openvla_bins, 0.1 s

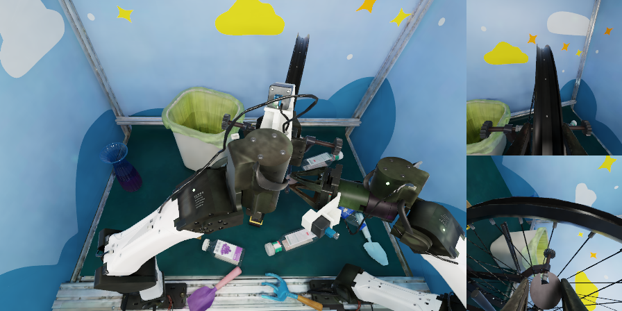R 142 58 518, -88 -21 43, -12 -77 -63, 32. L 96 -77 432, 34 -74 58, 94 22 -26, 29. Camera 870, 3 -62 -79

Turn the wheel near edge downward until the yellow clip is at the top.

128 128 128 128 128 128 78 126 127 128 128 127 126 73
